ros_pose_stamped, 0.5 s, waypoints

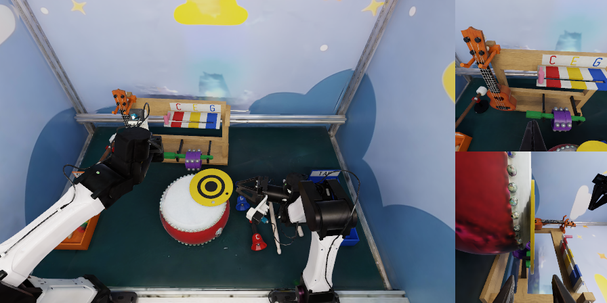R 336 -112 136, 21 98 -1, -1 1 100, 39. L 378 159 345, 94 4 -34, 4 -100 -1, 0. Camera -130 -60 893, 64 -1 -77, 0 -100 1
right_pose: {position: {x: 0.3355, y: -0.1125, z: 0.1358}, orientation: {x: 0.072, y: 0.705, z: 0.701, w: 0.080}}
right_gripper: {position: 0.0390}
left_pose: {position: {x: 0.3776, y: 0.1585, z: 0.3448}, orientation: {x: -0.819, y: -0.014, z: -0.574, w: 0.013}}
left_gripper: {position: 0.0000}

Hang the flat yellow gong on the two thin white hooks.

right_pose: {position: {x: 0.3443, y: -0.0743, z: 0.1353}, orientation: {x: 0.079, y: 0.703, z: 0.702, w: 0.075}}
right_gripper: {position: 0.0384}
left_pose: {position: {x: 0.3776, y: 0.1585, z: 0.3449}, orientation: {x: -0.819, y: -0.014, z: -0.574, w: 0.013}}
